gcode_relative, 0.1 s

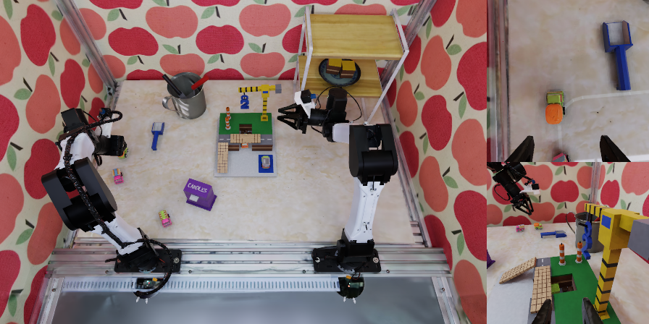R 456 -122 159, 18 98 -8, 98 -18 0, 28. L 369 450 111, 52 -5 -85, -9 -100 0, 60. Camera -177 -2 968, 48 1 -87, 0 -100 -1

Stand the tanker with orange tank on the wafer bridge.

T1 G91 G1 X0.0 Y0.0 Z0.0 A0.0 B0.0 C0.0 S27.8
T2 G91 G1 X-0.8 Y3.9 Z-0.6 A0.0 B0.2 C0.3 S60.1
